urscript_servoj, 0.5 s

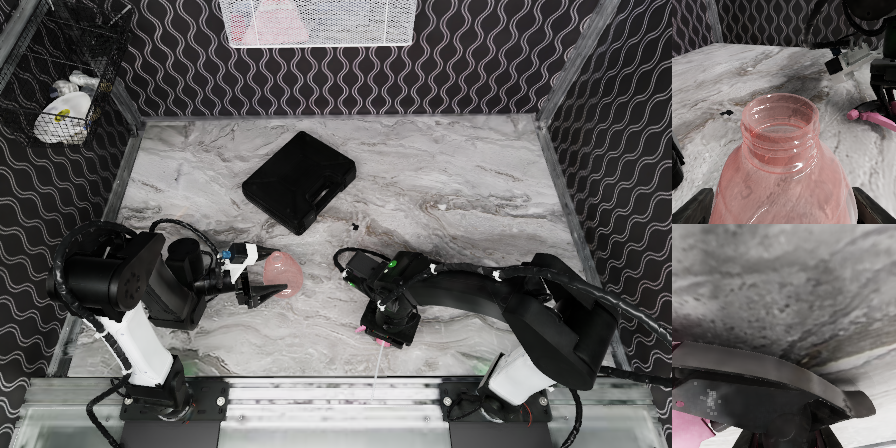R joints 53 91 47 -49 -10 76, 117 -103 16, -18 6 -98, -40 -91 1, 31. L joints -6 106 12 72 68 20, 246 120 73, 25 -96 -14, -97 -25 1, 78. Camera -102 -22 852, 51 2 -86, 0 -100 -2
servoj([0.9194, 1.5918, 0.8237, -0.8616, -0.1727, 1.3330]) # right
rq_move(171) # right
servoj([-0.1129, 1.8580, 0.2143, 1.2557, 1.1812, 0.3480]) # left
rq_move(42) # left

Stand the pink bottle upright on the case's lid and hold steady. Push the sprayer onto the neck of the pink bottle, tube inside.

servoj([0.9583, 1.4735, 0.9968, -1.1688, -0.1110, 1.3833]) # right
rq_move(203) # right
servoj([-0.1135, 1.3970, 0.2857, 0.6296, 1.1751, 0.3570]) # left
rq_move(73) # left
